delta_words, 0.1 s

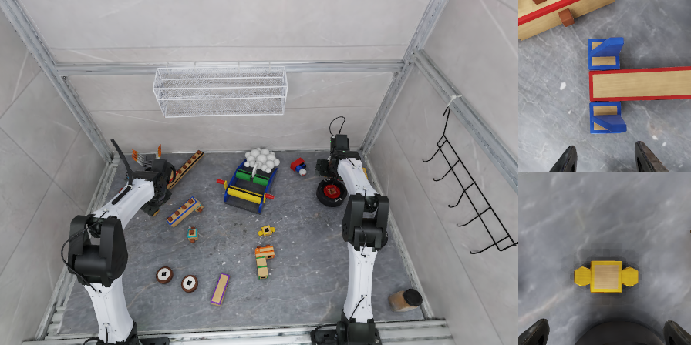R 309 857 661, 10 89 45, 98 -1 -20, 87. L -367 840 494, -39 89 23, 50 0 86, 45. Camera 912, 2 79 61, 100 -2 0

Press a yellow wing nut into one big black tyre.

R right 3 down 1 away 12 tipaway 3 cw 1 open 1 L right 0 tipaway 0 open 1
